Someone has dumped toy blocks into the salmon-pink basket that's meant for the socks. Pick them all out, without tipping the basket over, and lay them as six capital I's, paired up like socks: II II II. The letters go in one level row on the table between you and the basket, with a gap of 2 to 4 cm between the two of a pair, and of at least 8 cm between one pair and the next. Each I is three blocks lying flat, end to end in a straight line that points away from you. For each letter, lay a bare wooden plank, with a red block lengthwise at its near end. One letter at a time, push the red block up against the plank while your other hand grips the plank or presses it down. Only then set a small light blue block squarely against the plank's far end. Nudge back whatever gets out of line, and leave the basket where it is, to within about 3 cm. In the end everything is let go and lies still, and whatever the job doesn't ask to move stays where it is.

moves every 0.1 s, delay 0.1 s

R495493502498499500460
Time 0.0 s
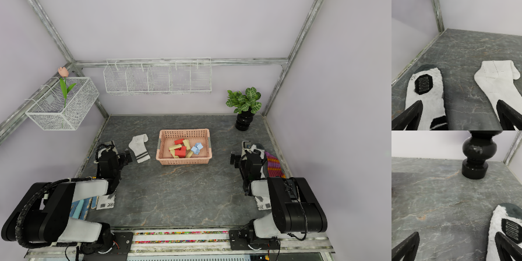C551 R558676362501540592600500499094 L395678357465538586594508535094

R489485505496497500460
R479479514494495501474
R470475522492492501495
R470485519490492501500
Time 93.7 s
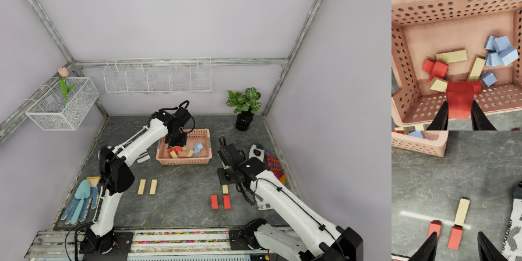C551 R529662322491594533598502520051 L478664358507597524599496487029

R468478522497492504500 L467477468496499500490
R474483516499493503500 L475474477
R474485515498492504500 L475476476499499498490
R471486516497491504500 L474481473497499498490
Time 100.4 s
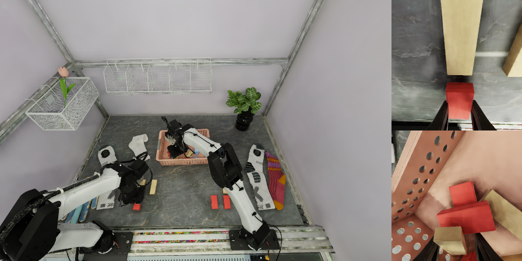C551 R465687361465594503576527559044 L432689294499599487600501499028

R497487506505502502500 L500505501
R498485506505502502500 L500505501
R498485505505502502500 L500505501
R498485505505502502500 L500505501
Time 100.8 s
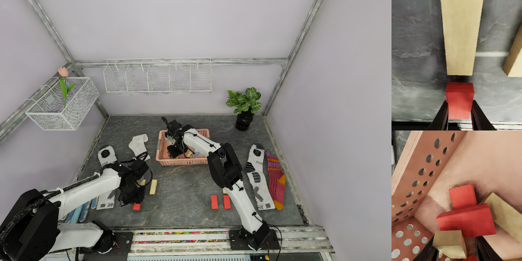C551 R465687361465593503576527559044 L432689294499599487600501499028

R498485505505502501500 L500504501
R499484505504501501500 L500503501
R499484504504501501500
R499484504504501501500
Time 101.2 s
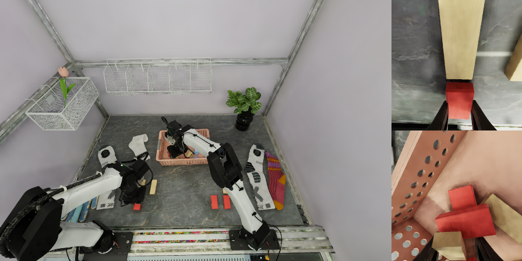C551 R464688361464593504576526559044 L432690294498599486600502499028

R499484504504502501500
R499484504504502501500
R499484504504502501500
R499484504504501501500
R499484504504501501500
R498484504504501501500
R498484504504501502500
R498484504504501502500
R498484504504501502500
R498484504504501502500
R498484504504501502500
R498484504504501502500
R499488503503501501500
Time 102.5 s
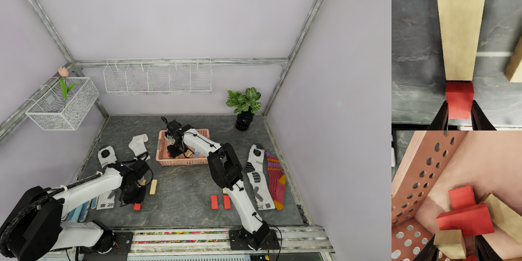C551 R464686362464593505576526559044 L432690294498599486600502499028

R499493503
R500500501
R500503501
R500503501
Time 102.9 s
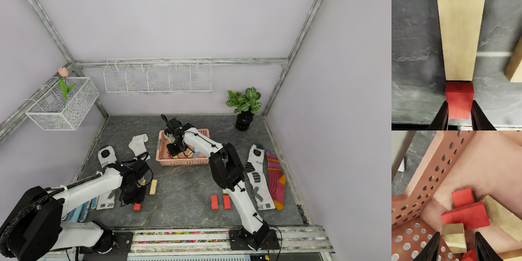C551 R464683362463593508576525559044 L432690294498599486600502499028

R500503501500500500460 L499500499501500501521
R500503500500500500460 L499500499501500501521
R500503500500500500477 L500499500501500500518
R500503500499500500477 L501498501
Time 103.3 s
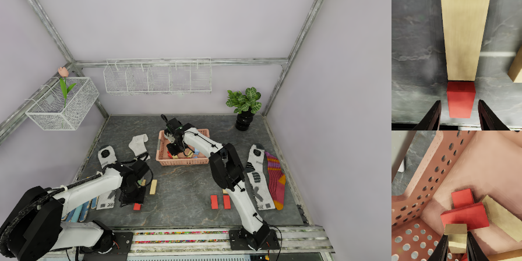C551 R464683362463593508576525559025 L432690294497599486600503499047

R500503500499500500477 L501498501
R500503500 L502498501
R501492502500500500490 L502498501
R503481505501500501490 L502498501
R504468508502500502490 L502498501
R506458510503500503490 L501498501
R510452508503499503490 L501498501
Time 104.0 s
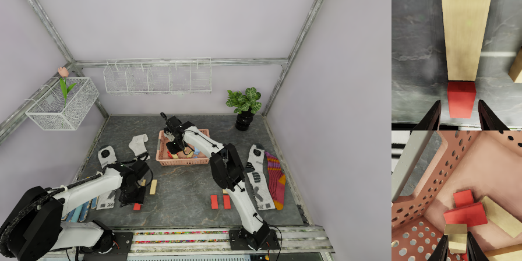C551 R464680363463592509576525560024 L431690294497599486600503499048

R513450505503498502490 L501498501
R516452503503497501490 L501498501
R517455496504492499490 L501498501
R517459489506487497490 L501498501
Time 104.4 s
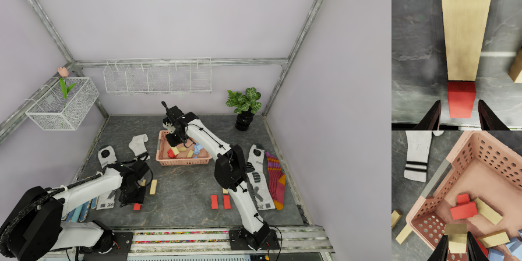C551 R465662365459590515575524562024 L431690294497599486600503499048

R515468487505487496490 L501498501
R513475484506483494490 L501498501
R511481484508480492490 L501499501
R509489482509477489490
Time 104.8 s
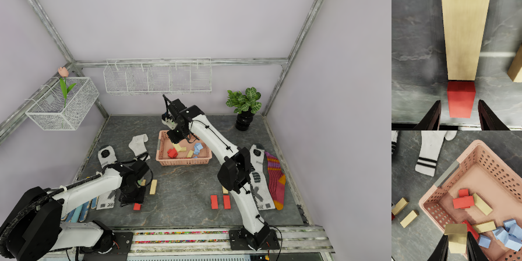C551 R468651361459590515567518572024 L432690294498599487600502499048

R506492480509475488490
R503495478510474488490
R503497479510473489490
R504499480509473489490
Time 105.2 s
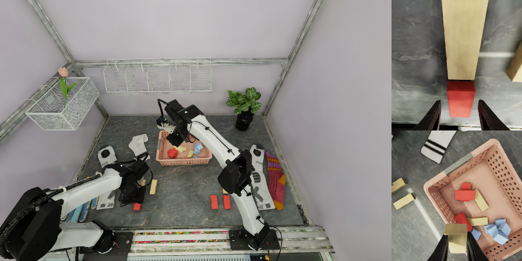C551 R469649355465592515550505586024 L432690294498599487600502499048

R505503482508474488490
R504508483508474487490
R505511481507473486490
R505512481507473487490
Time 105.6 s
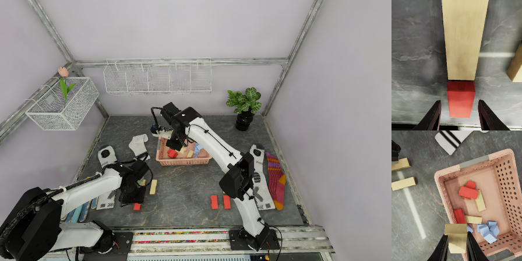C551 R469648349469594516531494595024 L432690294498599487600502499048

R505510482507473487490
R506510483507473488490
R504511485507473488490
R505514485507473488490
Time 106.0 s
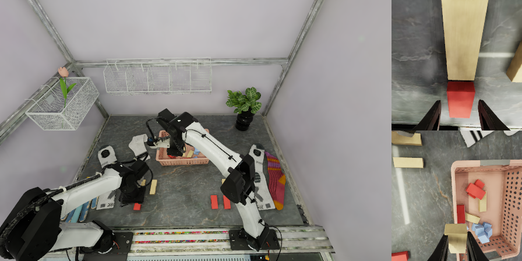C551 R470650342476596515505486599024 L432690294498599487600502499048

R504515486507473488490
R504517486506473488490
R504517487506473489490
R505519486506473489490
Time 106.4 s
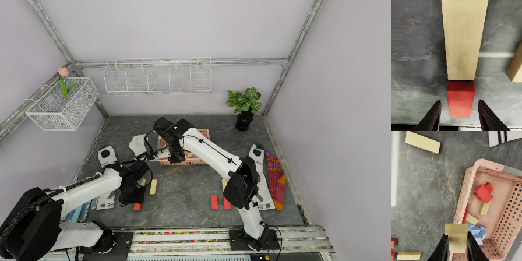C551 R472655335484597515474481595024 L432690294498599487600502499048

R506520486506473489490
R506521486506472489490
R506522486506472489490
R508525486505472489490
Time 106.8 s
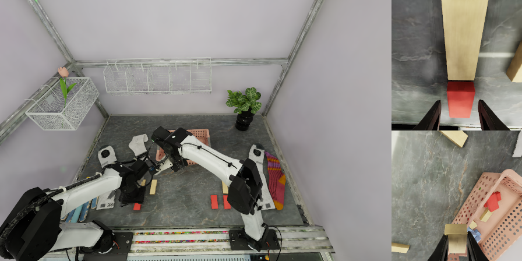C551 R475661329489598517449480584024 L432690294498599487600502499048

R509526486505472489490
R510527486505473489490 L501491501
R511527485505473489490 L501483502
R512525485505472489490 L501475503
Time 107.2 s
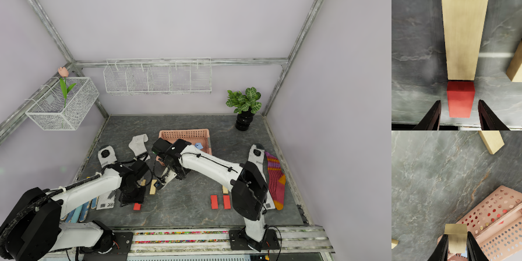C551 R478668324493598518430482569024 L432690294498599487600502499048

R514524485505472489490 L502470504
R515522486505473489490 L501469503
R516522486505473489490 L500469501
R515519487504475490490 L504469509498503501507
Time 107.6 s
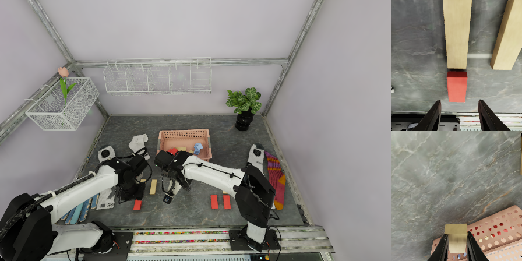C551 R484675317498597522412488545024 L433682297499599490600501499048

R515517489504478491490 L509468518499505501507
R511513493503483493490 L509475519499506501500
R509511495502486493490 L511481522499508502500
R508511496501489493490 L511484524498509503500
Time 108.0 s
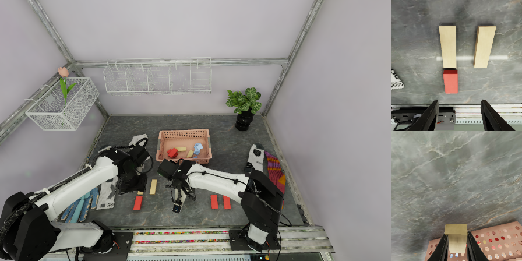C551 R488679313499597526404492527024 L436672303500600492600499498054

R510513495501489492490 L514482531500510502500
R511512495500492493490 L511487525500509502500
R509512497499494493490 L511489524501510502500
R507512498499496494490 L512490526500511503500
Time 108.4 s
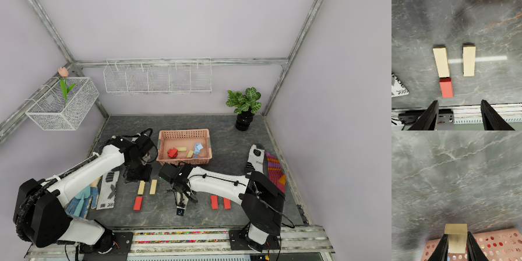C551 R489681312500596527402494519024 L440667312500600494600499492054

R506514499498497493490 L517489535501512502500
R507514498498498493490 L513492528501510502500
R508514498497498493490 L513495527501510502500
R508514497497498493490 L514495528501511503500
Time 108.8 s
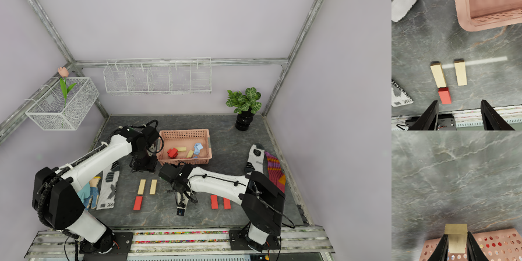C551 R489681313499596528402494518024 L445664322500600496599499484054

R508514497497498493490 L520494537502513503500
R508514497497498493490 L515497528501511503500
R508514497497498493490 L514500527501511503500
R508514497497498493490 L514501528501512503500
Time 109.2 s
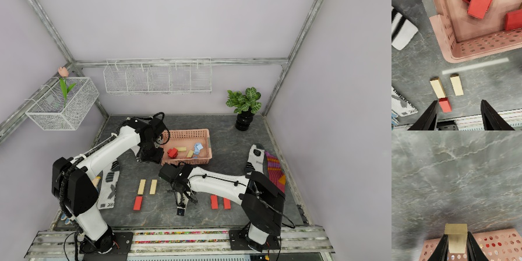C551 R489681313499596528402494518024 L450662331500600500597500477054

R508514497497498493490 L520500537502513503500
R508514497497498493490 L516503529502511503500
R507513497497499493490 L515506527502512503500
R507510498498499495490 L515509528501513503500
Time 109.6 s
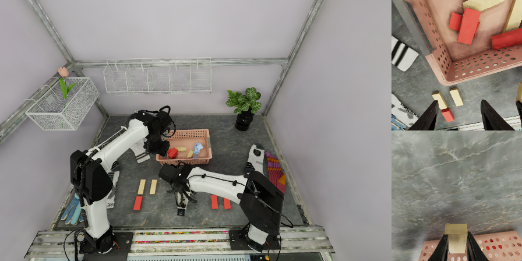C551 R489682313500596528402495517024 L455661341500600503595501468054

R506505498499500497490 L521509537503514503500
R504502499 L516511528502511503500
R503500500 L513516522501511504500
R502500500 L510517517500510504500
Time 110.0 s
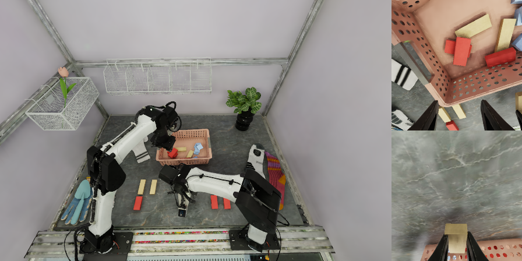C551 R491685312503596526401499516024 L460663351500600507591502459054

R502500500 L512517521501510503500
R502500500 L512518520501509503500
R502500500 L508515513500507503500
R502500500 L506515509499506503500
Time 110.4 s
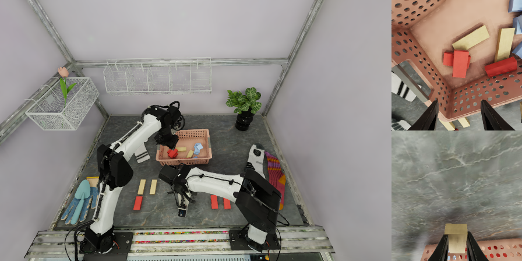C551 R491685312503596526401499516024 L463666356500600508588504454054

R502500500 L504515506499505503500
R502500500 L504516506499504503500
R502500499 L504518506499504503500
L505518507499504503500
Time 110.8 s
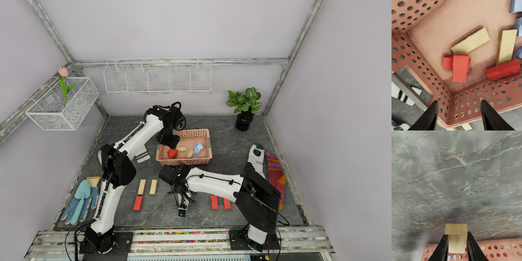C551 R491685312504596526401499516024 L463668358499600507587504451054

L505517508499504502500
L505516508500503502500
L504514506500503502500
L504511505500503502500
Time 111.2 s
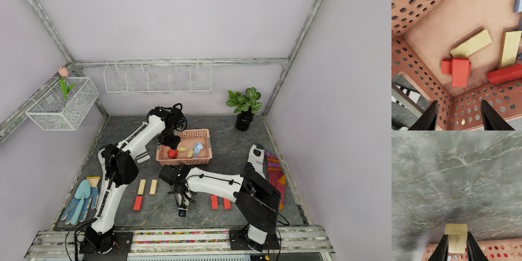C551 R491685312504596526401500516024 L464671359498600506587505450054

L504510505500503502500
L504510505500503502500
L503510504500503502500
L502510503500503502500
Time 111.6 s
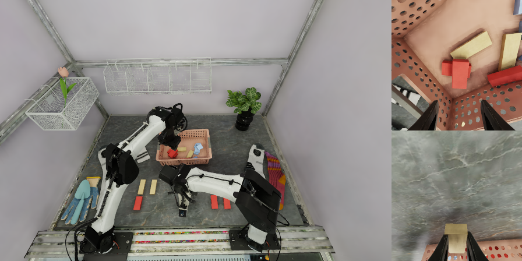C551 R491685312504596526401500516024 L464672359498600507586505450054

L502510503500503502500
L502510502499502502500
L502510502
L502510502
L502510502
L502509502
L502510502
L502510502
L503510503
L503510503
L503510503
L502510502
L502509502
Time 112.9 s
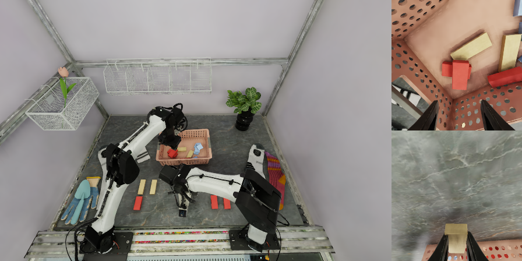C551 R491685312504596526401500516024 L464672360498600507586505450054

L502509502
L502509502
L502509502
L502509502
L502509502
L502509502
L502509502
L502509502
L502509502
L502509502
R500500501500505501490 L502518502500503497500
R500500501500509502490 L501527501501503493500
R500500502500514504490 L502534501501503492500
R500500502500518505490 L507523507506502490500
